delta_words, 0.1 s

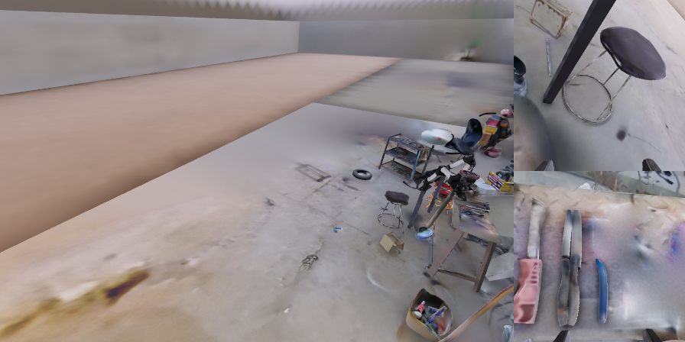R 2241 1608 2237, 58 64 -50, -51 -20 -84, 46. L 2603 1882 2953, -89 35 -28, -43 -50 75, 54. Camera 2513, 0 49 87, 100 0 0

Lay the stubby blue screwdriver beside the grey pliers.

done
